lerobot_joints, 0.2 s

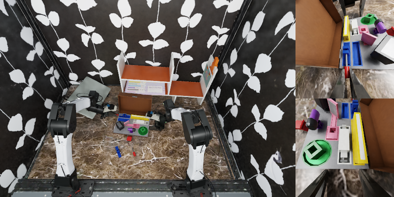R joints 13 117 69 -23 -42 -64, 376 -101 16, 9 70 -71, 99 -10 2, 70. L joints -3 129 89 -40 54 93, 435 146 38, 5 -82 -57, -98 8 -21, 13. Camera -131 -64 882, 65 -1 -76, 0 -100 2
{"right_j1.pos": 13.1, "right_j2.pos": 117.1, "right_j3.pos": 68.6, "right_j4.pos": -22.7, "right_j5.pos": -41.7, "right_j6.pos": -64.5, "right_grip.pos": 73, "left_j1.pos": -3.0, "left_j2.pos": 129.1, "left_j3.pos": 89.4, "left_j4.pos": -40.5, "left_j5.pos": 53.9, "left_j6.pos": 93.1, "left_grip.pos": 13}

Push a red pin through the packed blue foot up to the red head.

{"right_j1.pos": 12.4, "right_j2.pos": 116.8, "right_j3.pos": 67.9, "right_j4.pos": -23.6, "right_j5.pos": -43.1, "right_j6.pos": -64.9, "right_grip.pos": 73, "left_j1.pos": -2.1, "left_j2.pos": 128.9, "left_j3.pos": 89.4, "left_j4.pos": -40.2, "left_j5.pos": 53.0, "left_j6.pos": 93.3, "left_grip.pos": 0}
